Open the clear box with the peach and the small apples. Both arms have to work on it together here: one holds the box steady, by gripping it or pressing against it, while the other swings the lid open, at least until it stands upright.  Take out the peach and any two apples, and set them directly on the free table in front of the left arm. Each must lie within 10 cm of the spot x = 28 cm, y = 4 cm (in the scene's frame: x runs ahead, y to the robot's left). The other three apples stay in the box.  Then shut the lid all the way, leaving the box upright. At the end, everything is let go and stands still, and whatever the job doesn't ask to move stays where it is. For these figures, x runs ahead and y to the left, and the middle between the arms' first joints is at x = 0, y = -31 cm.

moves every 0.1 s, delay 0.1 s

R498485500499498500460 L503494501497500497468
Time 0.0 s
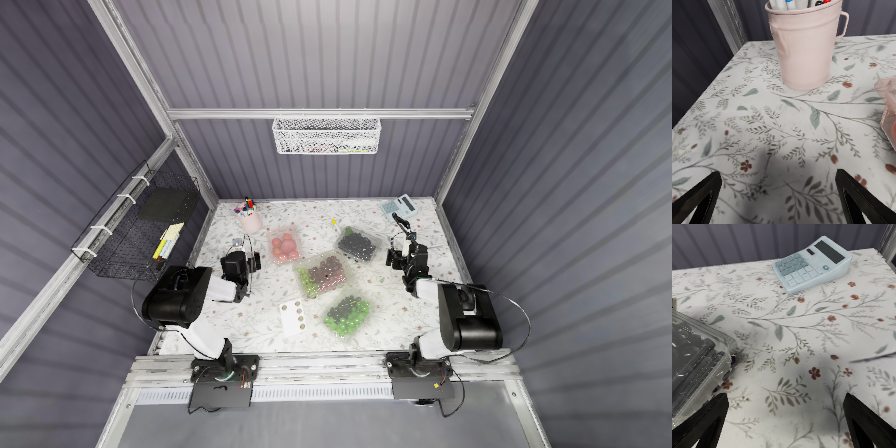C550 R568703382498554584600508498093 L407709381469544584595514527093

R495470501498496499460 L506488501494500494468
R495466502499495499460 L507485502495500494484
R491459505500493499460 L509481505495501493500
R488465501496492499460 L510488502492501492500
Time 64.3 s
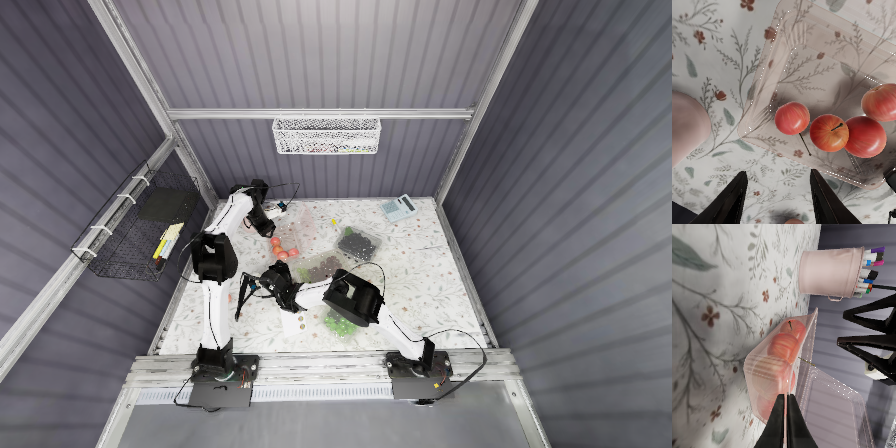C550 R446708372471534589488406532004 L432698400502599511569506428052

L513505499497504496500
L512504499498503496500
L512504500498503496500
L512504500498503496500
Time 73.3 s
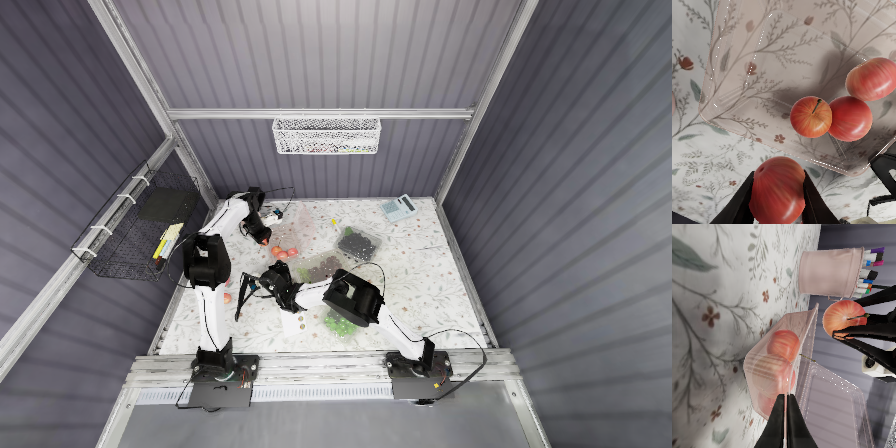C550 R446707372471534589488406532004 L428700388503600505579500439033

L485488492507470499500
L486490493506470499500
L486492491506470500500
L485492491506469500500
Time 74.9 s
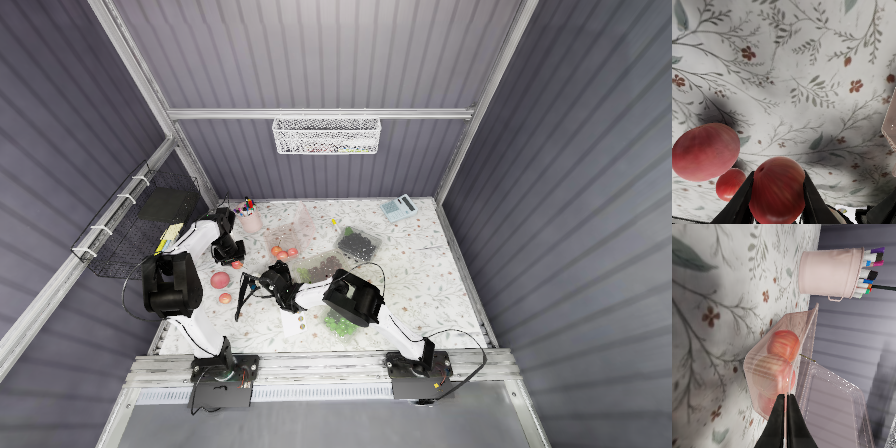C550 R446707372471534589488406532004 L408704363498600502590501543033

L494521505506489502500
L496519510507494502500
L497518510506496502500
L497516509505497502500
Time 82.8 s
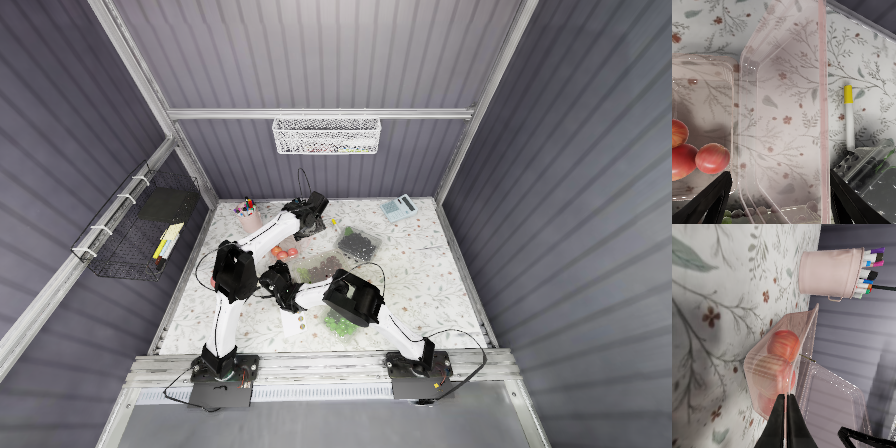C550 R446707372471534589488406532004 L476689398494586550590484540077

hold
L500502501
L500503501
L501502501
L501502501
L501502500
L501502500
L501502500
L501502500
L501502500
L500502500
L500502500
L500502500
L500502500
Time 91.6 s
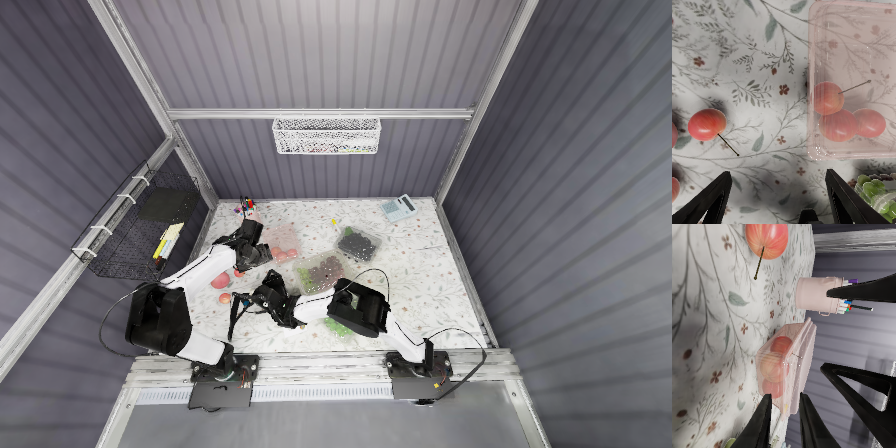C550 R443702357465534587486406531024 L430696367493591541591490540077

L505478522513499498500
L503485516509499499500
L501492511506499499500
L499497505503499500500
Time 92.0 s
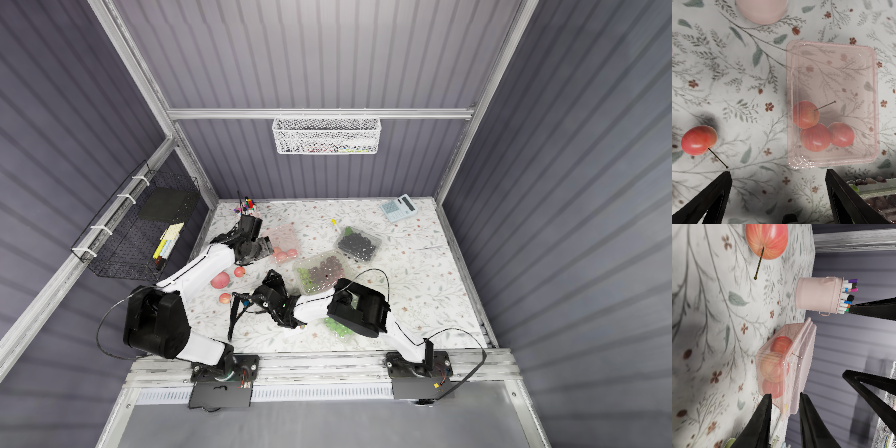C550 R443702357465534587486406531024 L432691372495587549591484538077

L498499502
L498500500
L498501499
L499501499
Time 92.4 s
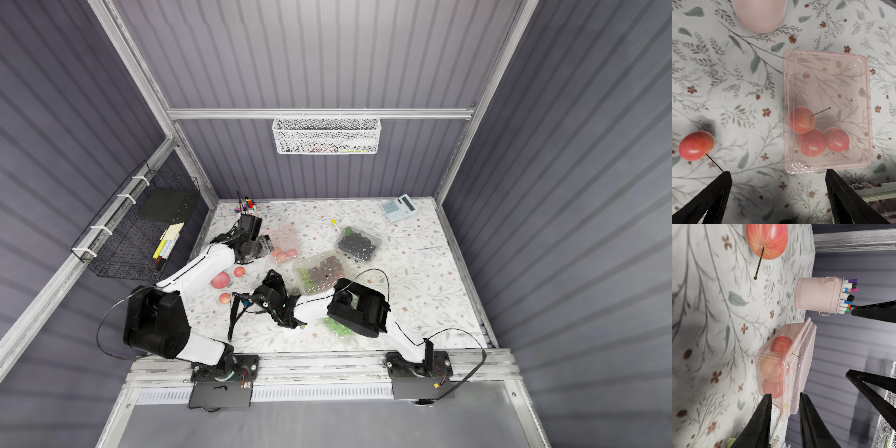C550 R443702357465534587486406531024 L432690373494586551591483539077

L499502499
L500502499
L500502499
L500501499
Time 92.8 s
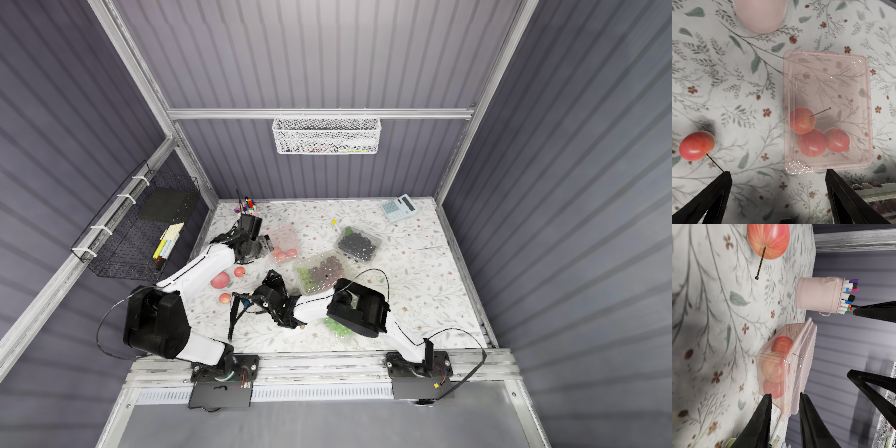C550 R443703357465534587486406531024 L432690373494586551591483539077

L499502499
L499501499
L500501499
L500501498
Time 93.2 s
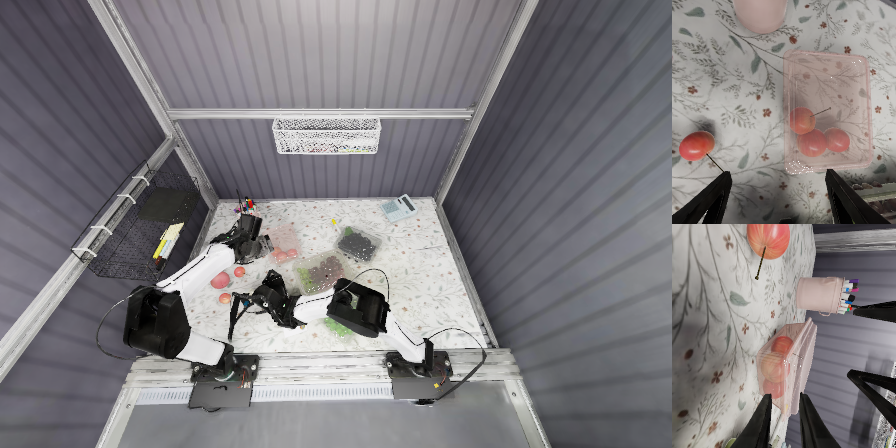C550 R443703357465534587486406531024 L432690373494586551591483539077

L500501499
hold
hold
hold
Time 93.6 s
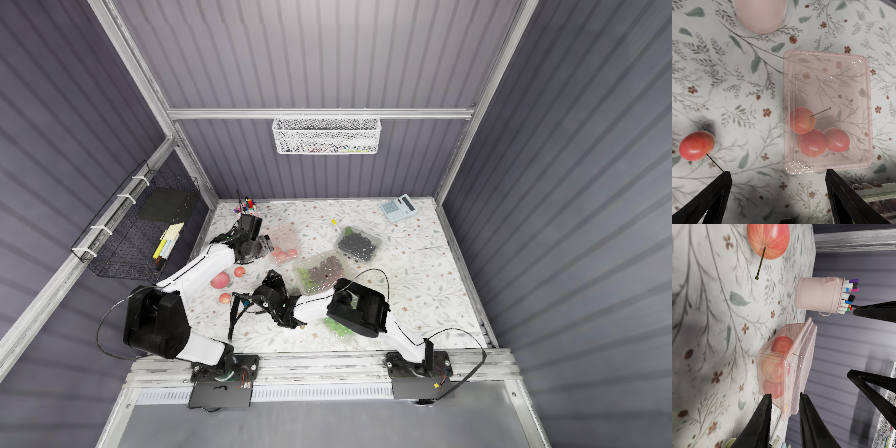C550 R443703357465534587486406531024 L432690373494586551591483539077

done
